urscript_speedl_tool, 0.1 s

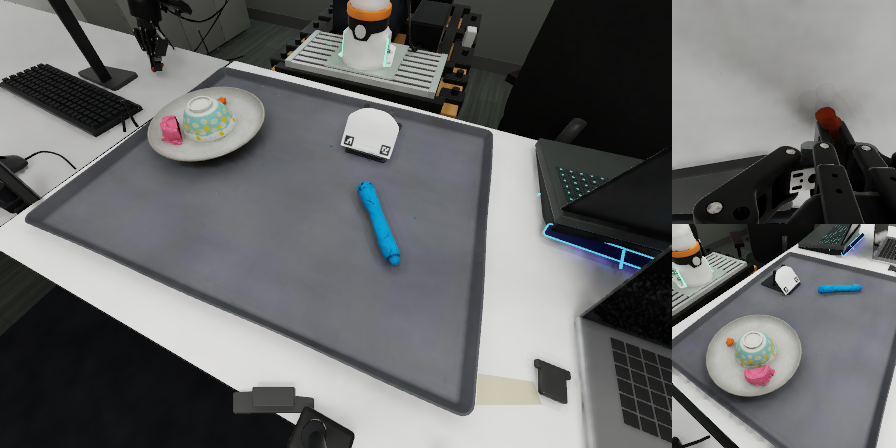R -536 410 849, -16 94 -31, 83 -4 -56, 10. Camera 421, 1 83 56, 100 -2 0

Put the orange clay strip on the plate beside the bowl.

speedl(in_tool([0.066, 0.124, -0.037, 0.16, 0.01, 0.47]), a=5)
rq_move(255)
